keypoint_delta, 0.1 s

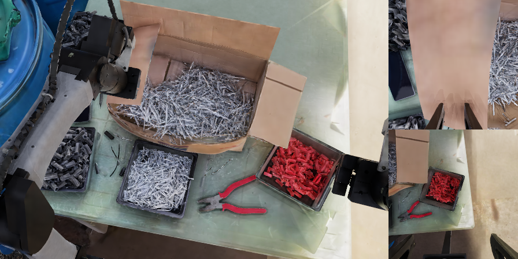R 290 580 156, 11 89 43, 97 0 -25, 93. L -155 719 414, 12 91 41, 97 -2 -23, 27. Camera 896, 0 92 39, 100 0 0

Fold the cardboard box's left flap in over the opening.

L505504498490498510499496506
